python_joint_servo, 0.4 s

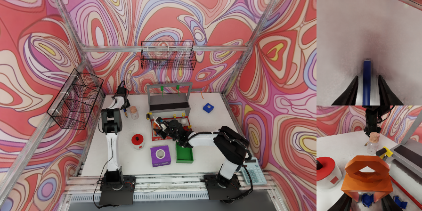R joints 50 102 48 32 -1 -7, 313 73 125, 58 72 -39, 80 -59 11, 46. L joints 2 144 120 -40 -11 -20, 580 362 19, 41 21 -89, 42 -91 -2, 37. Camera -140 69 891, 64 -1 -77, -2 -100 -1
right.servo_j([0.874, 1.783, 0.840, 0.550, -0.019, -0.123])
right.gripper.move(0.046)
left.servo_j([0.034, 2.510, 2.094, -0.707, -0.195, -0.347])
left.gripper.move(0.037)

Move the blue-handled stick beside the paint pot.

right.servo_j([0.874, 1.783, 0.840, 0.543, -0.004, -0.111])
right.gripper.move(0.045)
left.servo_j([0.041, 2.512, 2.091, -0.700, -0.173, -0.330])
left.gripper.move(0.039)
